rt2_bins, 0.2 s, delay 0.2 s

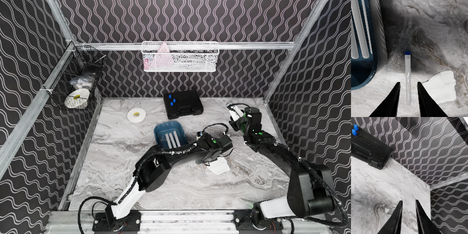R 446 -256 200, 91 2 -42, 28 -79 55, 25. L 276 -83 63, 36 4 -93, 17 -99 2, 35. Camera -120 54 886, 62 0 -78, -1 -100 0

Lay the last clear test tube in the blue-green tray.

0 128 128 128 128 128 128 188 128 128 128 128 127 128 160
